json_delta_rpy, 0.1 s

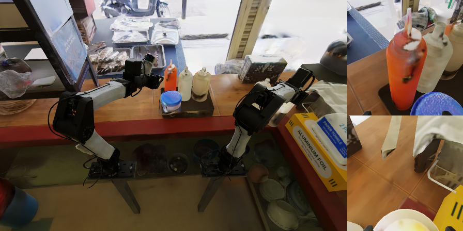R 278 -616 217, 51 -66 -55, -79 -61 0, 64. L 387 55 241, 74 -54 -39, -58 -82 5, 62. Camera -342 -4 796, 65 -3 -76, -3 -100 1

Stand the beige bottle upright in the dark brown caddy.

{"right": {"grip": 0.23}, "left": {"position": {"x": -7.8, "y": 4.2, "z": 2.0}, "rotation": {"roll": 1.4, "pitch": 1.2, "yaw": -2.5}, "grip": 0.66}}
